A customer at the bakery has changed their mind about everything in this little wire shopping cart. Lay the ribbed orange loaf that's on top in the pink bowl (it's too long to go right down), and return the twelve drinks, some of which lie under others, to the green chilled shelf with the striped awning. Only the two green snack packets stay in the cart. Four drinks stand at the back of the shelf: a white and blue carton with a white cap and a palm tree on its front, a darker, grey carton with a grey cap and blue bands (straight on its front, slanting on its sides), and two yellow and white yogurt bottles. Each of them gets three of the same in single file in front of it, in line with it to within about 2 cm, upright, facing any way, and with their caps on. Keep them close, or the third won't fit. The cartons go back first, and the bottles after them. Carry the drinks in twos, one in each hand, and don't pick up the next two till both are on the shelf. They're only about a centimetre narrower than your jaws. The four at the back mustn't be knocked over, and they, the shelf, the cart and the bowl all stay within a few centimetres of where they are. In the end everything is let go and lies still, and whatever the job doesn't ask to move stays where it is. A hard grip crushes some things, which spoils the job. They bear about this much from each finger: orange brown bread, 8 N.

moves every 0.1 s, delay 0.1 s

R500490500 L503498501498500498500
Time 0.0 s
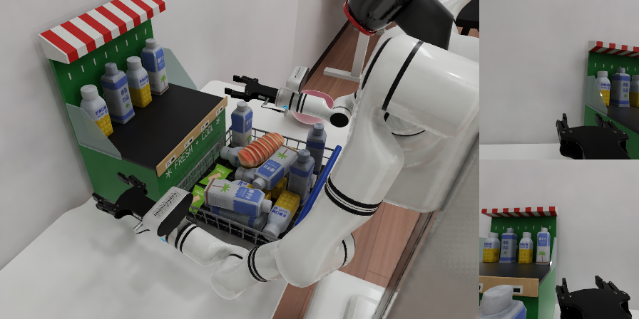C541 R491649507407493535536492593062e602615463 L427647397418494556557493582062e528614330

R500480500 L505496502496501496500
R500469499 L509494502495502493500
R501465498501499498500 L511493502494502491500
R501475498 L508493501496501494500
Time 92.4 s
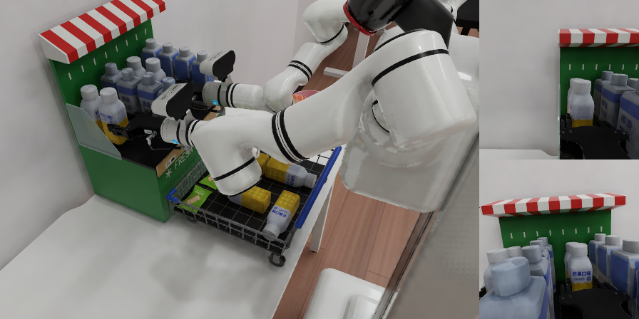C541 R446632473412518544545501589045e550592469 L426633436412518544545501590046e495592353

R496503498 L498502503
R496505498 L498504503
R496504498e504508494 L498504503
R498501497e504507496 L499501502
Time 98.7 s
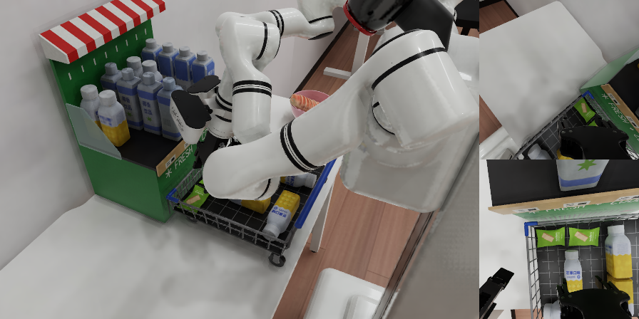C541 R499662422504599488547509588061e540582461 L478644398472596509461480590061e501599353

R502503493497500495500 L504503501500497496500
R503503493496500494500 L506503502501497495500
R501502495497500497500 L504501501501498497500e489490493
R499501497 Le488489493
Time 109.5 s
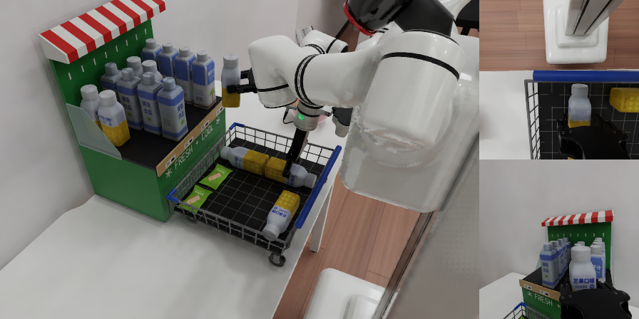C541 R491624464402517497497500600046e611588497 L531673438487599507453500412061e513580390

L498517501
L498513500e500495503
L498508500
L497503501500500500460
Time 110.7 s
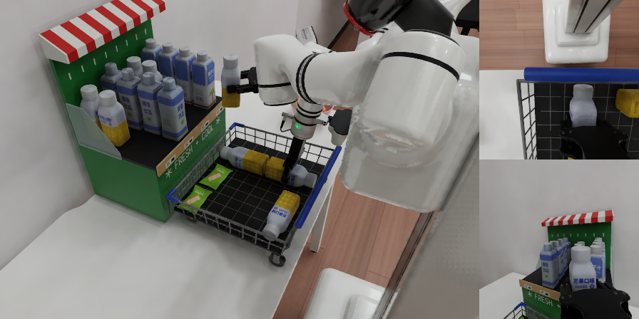C541 R491624464402517497497500600046e611588497 L531676438487599507453500412046e513577391

L499475501e492474506
L497470503
L497468501
L499480502
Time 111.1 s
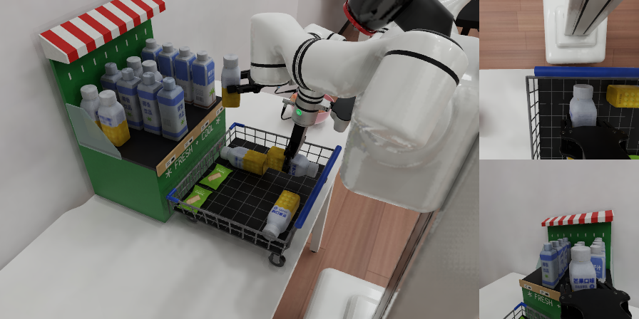C541 R491624464402517497497500600046e611588497 L531665438487599507453500411046e510571392

L500493501
hold
hold
hold
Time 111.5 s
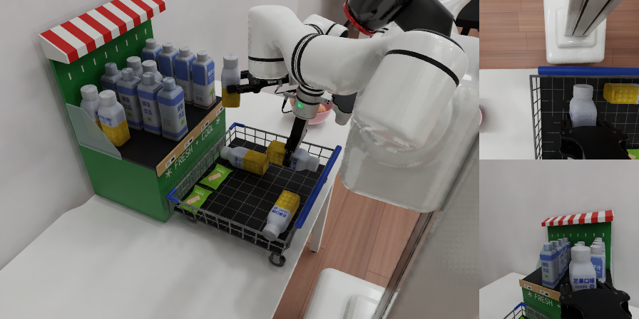C541 R491624464402517497497500600046e610589497 L531663438487599507453500412046e508568391

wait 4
R497491499499504500490 L492500494501502501490
R494482499499507500490 L484500487501505501490
R490476495497510501490 L476500479501508502490
R487477493498511501490 L474500477502509503490
R488480490497510500490 L475500478502508503490
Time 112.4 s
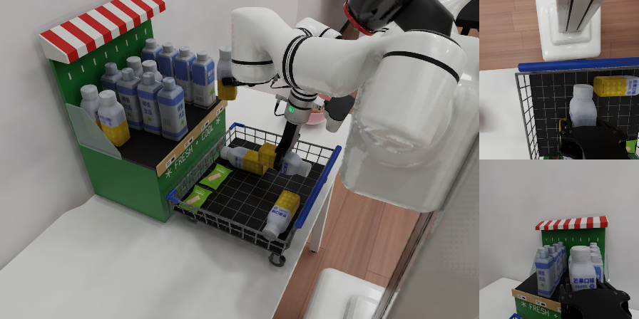C541 R487617464402517511511499599046e604595493 L522663431485598511445500417046e501567385

R485489489497510500490 L475499478502509503490
R480497489498512500490 L474498478501510503490
R478501488499512500490 L472497476501510503490
R485501491498507500490 L482498485501506502490
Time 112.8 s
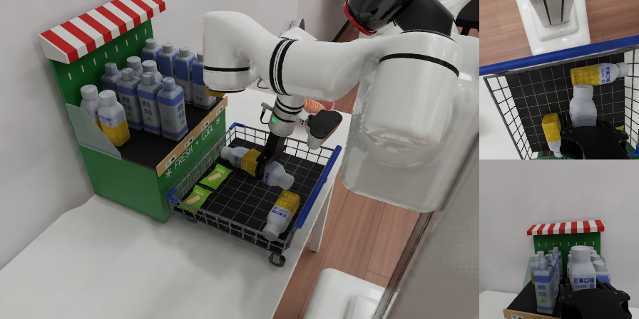C541 R480615460405518527527501596046e591606481 L511661422482597515434499425046e492565375

R483509496500507500490 L481498484500507503490
R477519501501511500490 L477497482500511505490
R474523498501511500490 L470496478500511506490
R476519503501508500490e469499483 L472495480500512505490
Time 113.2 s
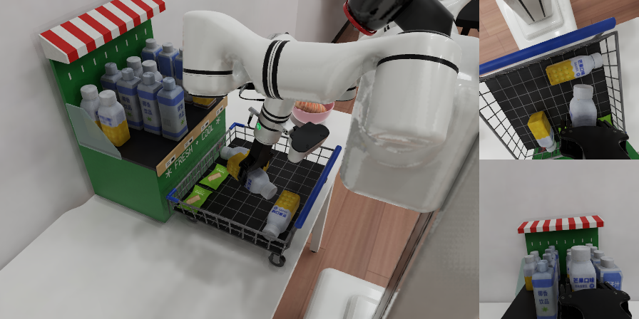C541 R472621459410518539540502592046e581611470 L502660415478596518424495435046e486561366

R477517508501504499490e472492497 L470495480499513506490
R482511508503502499490 L476496484499510506490e492502473
R479511510 L477495485499511507490e494504474
R472512511 L474493484498514508490
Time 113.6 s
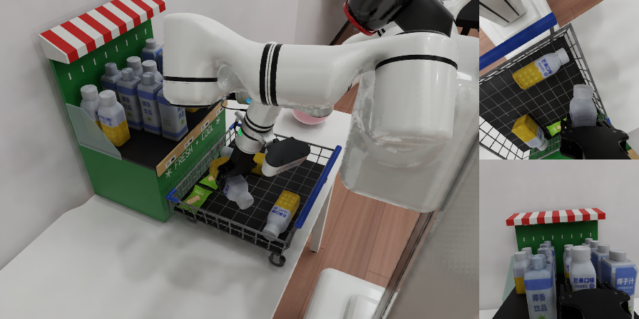C541 R463627463412518544544501590046e572609467 L491658409473594521414486450046e482559355

R482507508e481488507 L481495489499508506490
R484506507e480487508 L484496490498508506490e498502485
R477508509 L480494489496513509490e498502482
R483512510 L473491488496513511490
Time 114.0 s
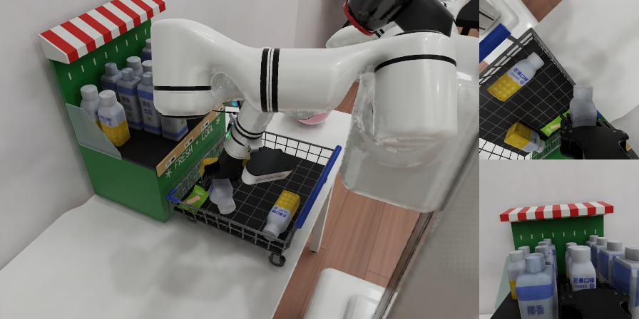C541 R454631467412518543544501590046e566606468 L482655404465591523410474466046e481557349

R491512506 L476491491495514511490
R496506500e491494501 L479491492494514511490
R498501499e491492504 L481490494494514511490e500505489
L482490496494514512490e500511489
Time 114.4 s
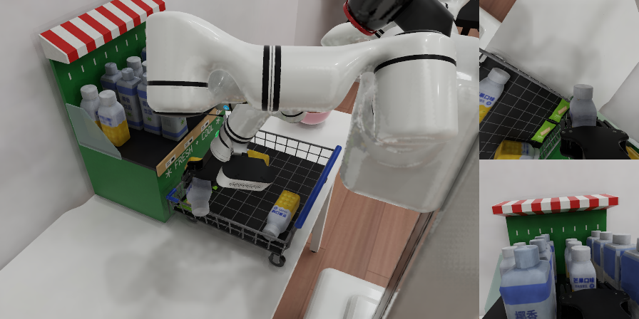C541 R452634468412518543544501590046e563604467 L473650401456586524410457489046e480555345

L483491495494512512490
L487491498493513512490
L486490499492513512490e500508500
Re493493504 L488489501492513512490e501513499
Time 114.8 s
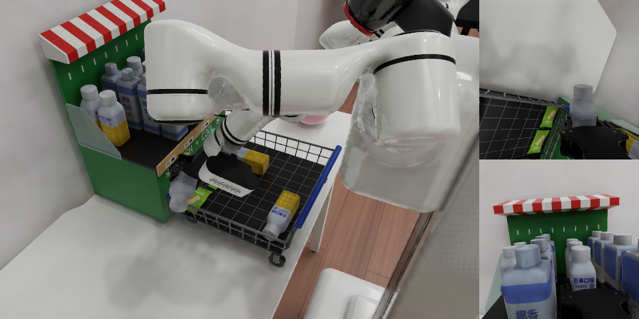C541 R452634468412518543544500590046e562603468 L466646400445580525420442511046e480557344

Re492492504 L490490500493511512490
L492490502492512512490
L492490502491512512490e502512505
L492489504491512513490e502518504
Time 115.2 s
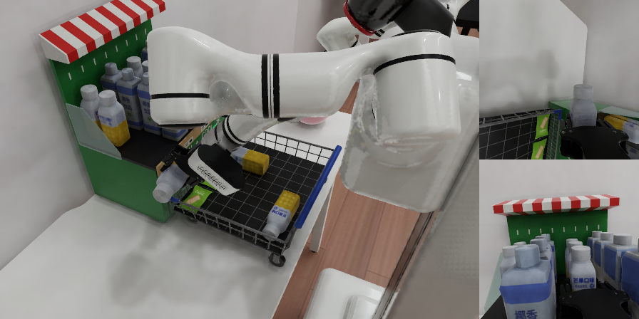C541 R452634468412518543544500590046e560602469 L461641401436572527435431532046e481559347

L494490502491510512490
L495490503490510512490
Re492493503 L495489505490511513490e503515507
Re492492503 L495488506490511513490e504520504
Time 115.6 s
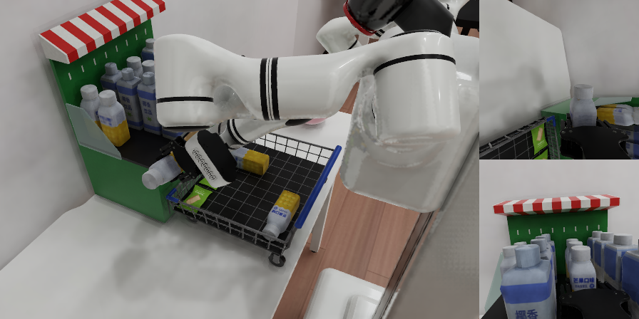C541 R452634468412518543544501590046e560601469 L459637402428563528456427552046e482563350

L496491503491509512490
L496490505490509513490
L497489506489510514490e505513508
L497488508490510514490e505517504
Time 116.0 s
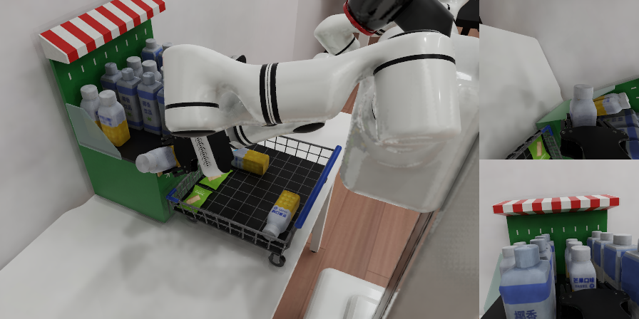C541 R452634468412518543544500590046e558600470 L457632404421553530479430568046e483568354

L497492505490508512490
Re494494501 L497492506489508512490
Re494494501 L497489509489509513490e505511505
L497490510489509514490e505516501
